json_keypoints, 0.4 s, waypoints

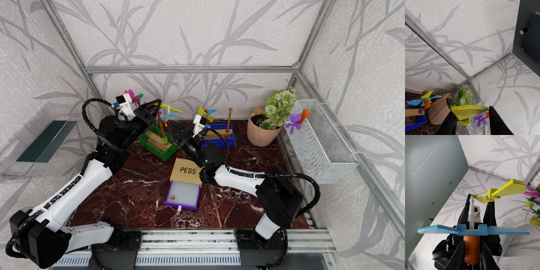R 301 58 425, 53 67 51, 51 23 -83, 17. L 366 105 462, 81 -55 20, -43 -31 85, 34. Camera -134 -61 878, 65 0 -76, -1 -100 0
{"right": {"points": [236.8, -23.2, 363.8, 290.9, 53.5, 440.7, 310.1, 61.9, 409.9]}, "left": {"points": [269.1, 171.1, 438.0, 354.7, 96.5, 485.3, 377.8, 113.5, 439.3]}}

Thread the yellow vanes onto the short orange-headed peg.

{"right": {"points": [237.3, -23.4, 363.1, 294.9, 55.7, 433.3, 305.1, 60.4, 416.8]}, "left": {"points": [260.4, 170.0, 451.3, 349.2, 102.4, 496.5, 359.3, 107.7, 480.1]}}
